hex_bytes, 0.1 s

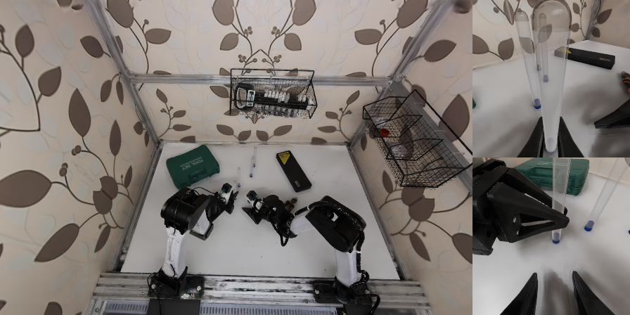R 40 886 425, -70 47 54, 62 1 79, 39. L -17 857 478, 62 21 75, 77 1 -64, 14. Camera 918, -1 78 63, 100 1 0

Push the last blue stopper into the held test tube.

8027FE80A8007FE80C9057FF8037FD800800800FFF
